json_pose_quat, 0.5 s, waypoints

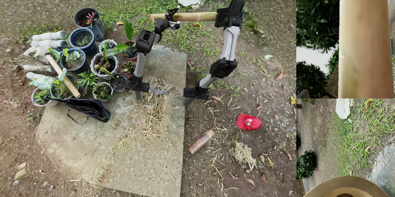R 435 -255 863, 82 7 -57, -54 -23 -81, 53. L 512 -5 768, 63 -74 26, -11 -41 -90, 89. Camera -410 110 1578, 28 3 -96, 13 -99 1
{"right": {"position": [0.435, -0.255, 0.863], "rotation": [0.311, -0.705, 0.536, -0.345], "gripper": 0.053}, "left": {"position": [0.512, -0.005, 0.768], "rotation": [0.137, -0.308, 0.524, -0.782], "gripper": 0.089}}

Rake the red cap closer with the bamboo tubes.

{"right": {"position": [0.435, -0.253, 0.870], "rotation": [0.320, -0.702, 0.532, -0.350], "gripper": 0.012}, "left": {"position": [0.484, 0.022, 0.751], "rotation": [0.135, -0.310, 0.532, -0.776]}}
